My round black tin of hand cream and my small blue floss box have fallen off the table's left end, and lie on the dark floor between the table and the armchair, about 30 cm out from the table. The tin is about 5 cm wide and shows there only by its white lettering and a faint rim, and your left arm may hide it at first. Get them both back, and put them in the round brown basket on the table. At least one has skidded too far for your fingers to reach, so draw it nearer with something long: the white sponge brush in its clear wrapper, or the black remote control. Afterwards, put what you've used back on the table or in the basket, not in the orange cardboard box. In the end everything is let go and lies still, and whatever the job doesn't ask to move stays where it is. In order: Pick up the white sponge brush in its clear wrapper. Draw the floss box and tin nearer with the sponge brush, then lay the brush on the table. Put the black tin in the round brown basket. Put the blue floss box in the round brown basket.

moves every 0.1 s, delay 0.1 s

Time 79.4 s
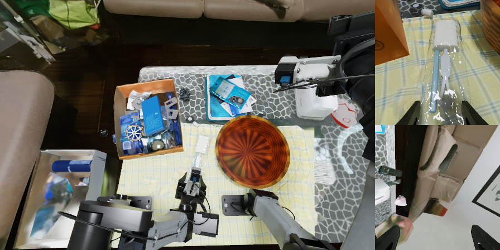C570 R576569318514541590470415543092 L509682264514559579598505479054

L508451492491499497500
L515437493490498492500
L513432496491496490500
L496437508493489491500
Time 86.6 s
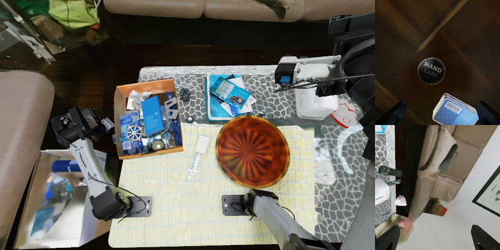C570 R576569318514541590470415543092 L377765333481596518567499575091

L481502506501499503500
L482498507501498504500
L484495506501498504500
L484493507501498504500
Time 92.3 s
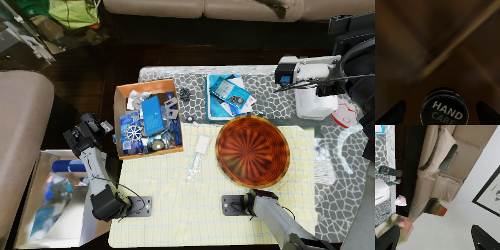C570 R576569318514541590470415543092 L367782334478596518564501576091

L498498502
L498498503
L498498502
L498498502
L498498502
L498498502
L498498502
L498498502
L498498502
L498498502500500500460
L499498502500500500460
L500499501500500500460
L502501498499500499460
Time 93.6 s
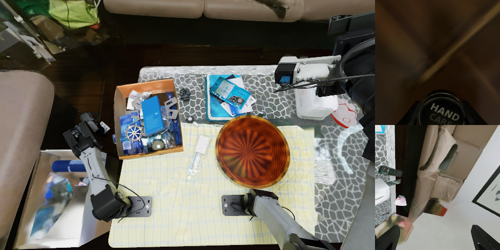C570 R576569318514541590470415543092 L366781335477595519564500576053

L502501498499500499460
L502501498499500499460
L502501498499500499460
L503494497
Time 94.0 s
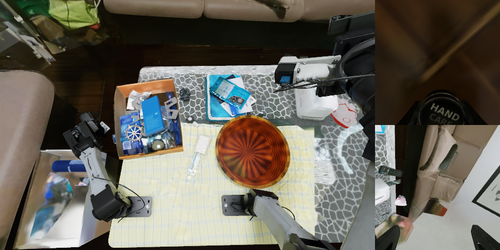C570 R576569318514541590470415543092 L367781335477596519564500576053

L503486497
L506470495
L505454498
L504433505502502501490
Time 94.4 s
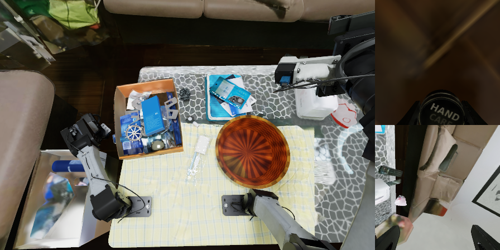C570 R576569318514541590470415543092 L371779329481597514564502576053

L501416514505503504490
L498431519506503504490
L503433517506504504490
L514434508504506502490
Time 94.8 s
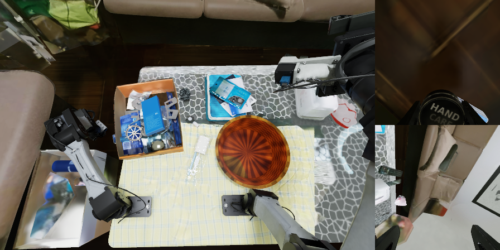C570 R576569318514541590470415543092 L370761330478596518564501576053

L523427503502507501490
L521417512504509502490
L520411516505509503490
L522413513505509502490
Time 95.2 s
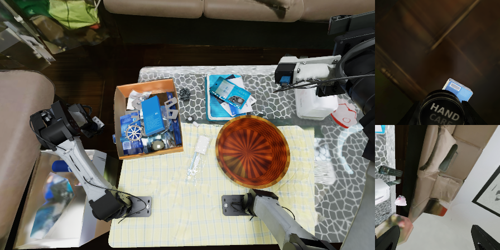C570 R576569318514541590470415543092 L376737329478596519568501573053

L525417508504509502490
L527421505504509501490
L528422504503510501490
L527422504504510501490
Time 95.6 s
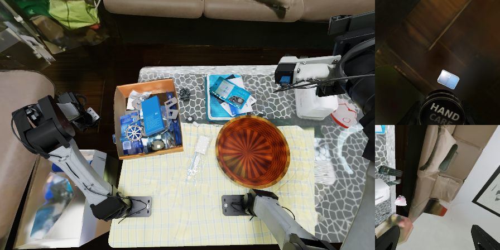C570 R576569318514541590470415543092 L381716330478595521572501570053

L527421504504510501490
L528422503505509501490
L529425502505509501490
L530428501504510501490
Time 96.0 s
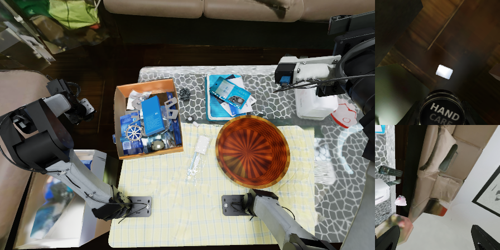C570 R576569318514541590470415543092 L386692331478595524576501565053

L530438500504510500490
L528443503505510501490
L533440504507512501490
L539435504507514502490
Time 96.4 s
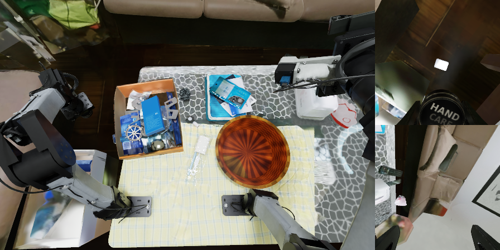C570 R576569318514541590470415543092 L394676328481595524580502560053

L547434502509517502490
L552438500509519501490
L552451495508519500490
L550465492506519500490
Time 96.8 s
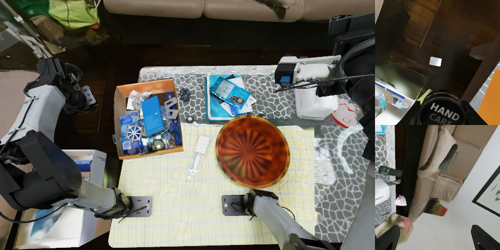C570 R576569318514541590470415543092 L407659327483594531588500547053

L548477488504518499490
L550488483501518499490
L552492481501518498490
L552493481501518498490
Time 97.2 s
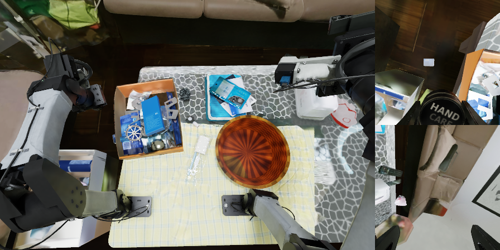C570 R576569318514541590470415543092 L421651326488592537595500532053

L551494480502518498490
L550497480502518498490
L550499479501518498490
L550499479501518499490
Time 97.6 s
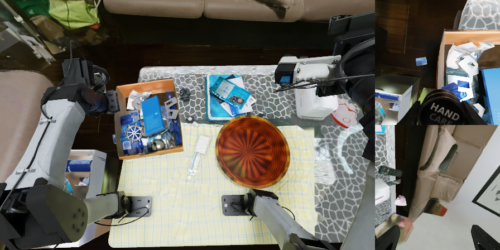C570 R576569318514541590470415543092 L435650322495592539599499516053

L550499478501517499490
L548500478501517498490
L546500477501516498490
L546501477501516498490
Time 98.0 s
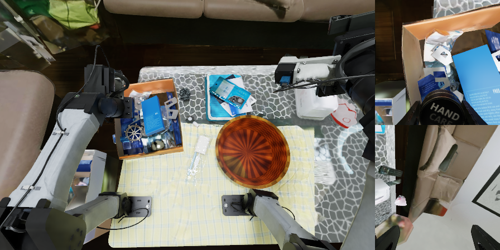C570 R576569318514541590470415543092 L450649318502591541600499498053

L547501477501517498490
L546501477501516499490
L545501477501515499490
L544501477501514498490
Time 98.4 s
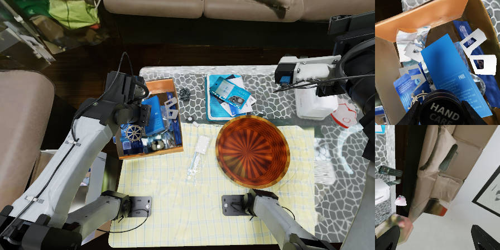C570 R576569318514541590470415543092 L468649313510591540597499477053

L542501478501514498490
L541501478501513498490
L541500479501513499490
L541500480502513499490
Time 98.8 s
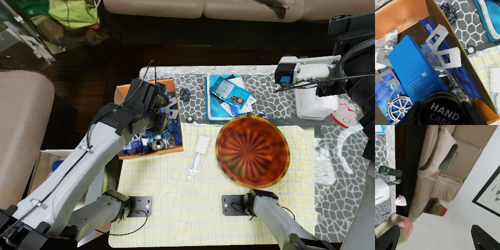C570 R576569318514541590470415543092 L482649308518591538592498461053

L541500481502513499490
L541501482501513499490
L541501483501513499490
L543498485502513498490
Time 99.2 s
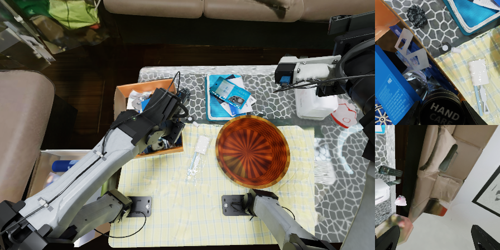C570 R576569318514541590470415543092 L494650302522591535586499448053

L545494487503513497490
L546493488503513497490
L546494488503513497490
L545494488502513497490
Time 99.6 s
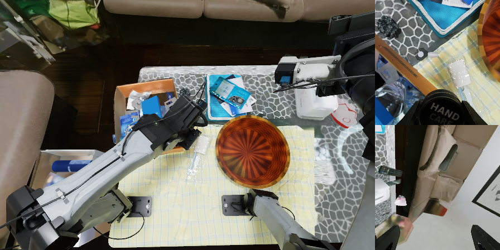C570 R576569318514541590470415543092 L508651298528591532576499436053

L546495487502514497490
L547496487503514497490
L547498485502515497490
L546500484502514498490
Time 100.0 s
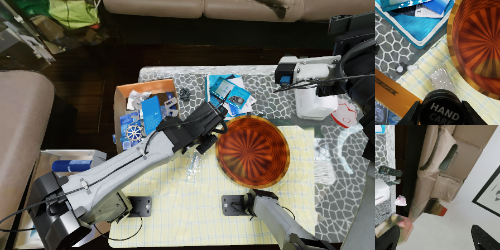C570 R576569318514541590470415543092 L522652295532590529567499426053

L546501484502514497490
L546502484502514497490
L545504483502514497490
L545506482502514497490
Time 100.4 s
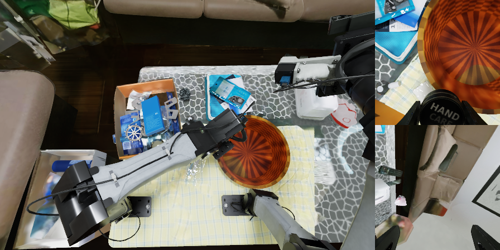C570 R576569318514541590470415543092 L535655292536590525558500418053

L544508480501513497490
L540514481500512498490
L538518481500511499490
L535521481499510500490
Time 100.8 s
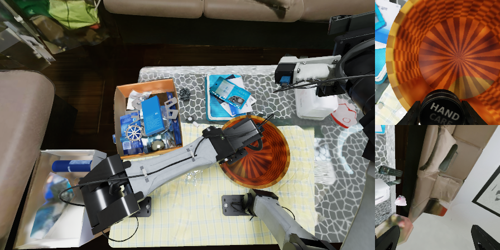C570 R576569318514541590470415543092 L548661288538590522549501413053

L528525484498509502490
L521525488498507503490
L516523490498505503490
L514518491498505501490
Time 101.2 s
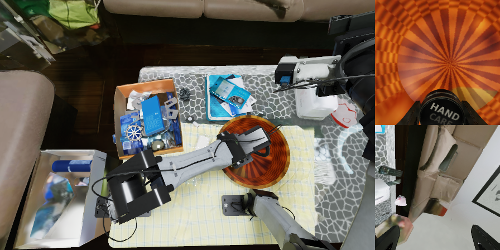C570 R576569318514541590470415543092 L554672285534592518544501410053

L513507491499504499490
L511505492499504499490
L511504493499504499490
L509506492499504500490
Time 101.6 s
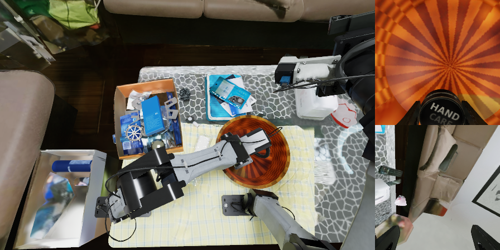C570 R576569318514541590470415543092 L556678285531594517543502410053

L508507492498504500490
L508505492499504500490
L508504492499504500490
L508504492499504500490
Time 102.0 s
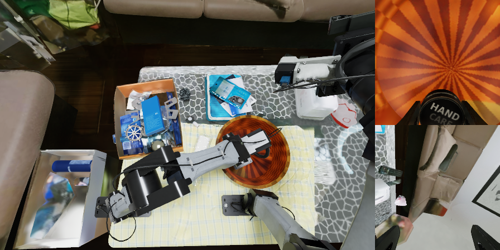C570 R576569318514541590470415543092 L556681285529595516543502410053

L507504491499503500490
L506503491499503500490
L505503490498503500490
L505503490498504500490
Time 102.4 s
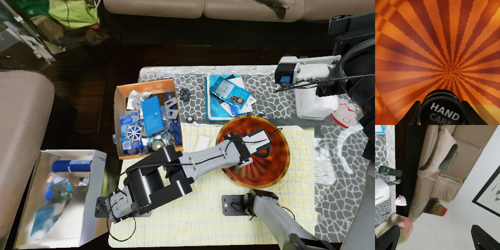C570 R576569318514541590470415543092 L557681285529595516543502410053

L504503490498504500490
L504503490499504500490
L504503490499503500490
L504503490499503500490
L504503490498503500490
L504503490498504500490
L504503490499504500490
L504503490499503500490
L504503490498503500490
L504503490498503500490
L504503490499504500490
L504503490499504500490
L504503490499503500490
L504503490498503500490
L504503490498503500490
L504503490499504500490
L504503490499504500490
L504503490499503500490
L504503490498503500490
L504503490498503500490
L504503490499504500490
L504503490499504500490
L504503490499503500518
L504503490498503500518
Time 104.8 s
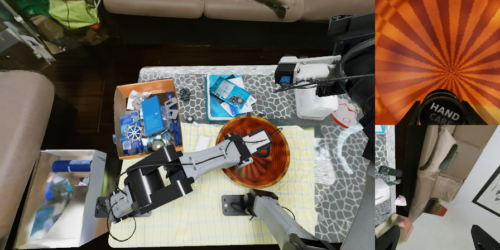C570 R576569318514541590470415543092 L557681285529595516543502410054

L504503490498503500515
L504501491499504499500
L505499491499504499500
L504499491499503499500
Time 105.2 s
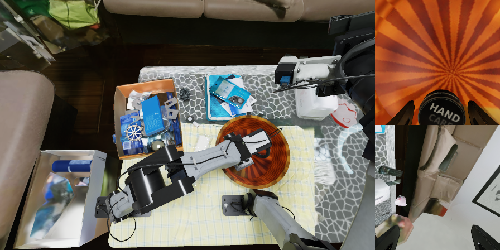C570 R576569318514541590470415543092 L557682285528595515543502410070

L506491491500503497500
L506483492500503495500
L507466492502503492500
L509449492504504488500
L507432493505504484500
L502425492506504483500
L482435494505503487500
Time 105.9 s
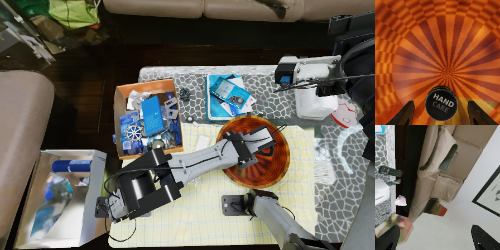C570 R576569318514541590470415543092 L559669286537591519543502410070

L465448497505503492500
L456468499503503497500
L452483504502502501500
L453494504500502503500
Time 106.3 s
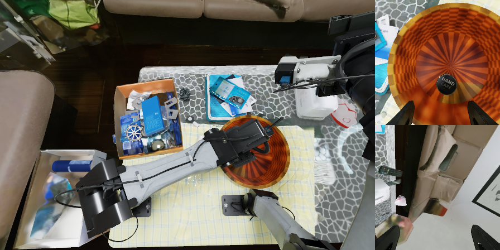C570 R576569318514541590470415543092 L550653287545586525543503410070

L454497502500502504500
L454495502500502503500
L455494502500502502500
L455494502499501501500
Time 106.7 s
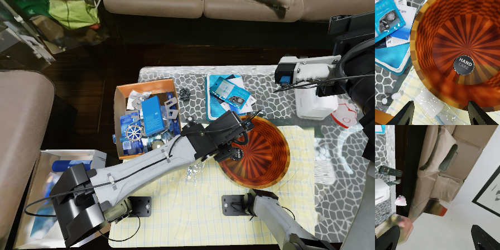C570 R576569318514541590470415543092 L535652291540588527546506411070

L455497500499500502500
L456498499498500502500
L456499499498500502500
L456499500498499501500
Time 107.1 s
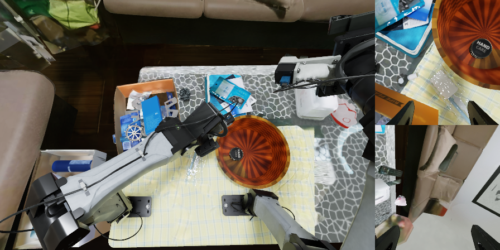C570 R576569318514541590470415543092 L518651296535589528551507414070

L457499499498499501500
L457500498498499501500
L458501498498499501500
L458501498498499501500
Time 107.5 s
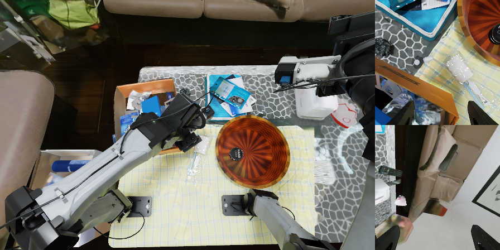C570 R576569318514541590470415543092 L503650299530591529557507418070

L459501499498499501500
L459502499498499500500
L460502499497499500500
L461503498497499500500
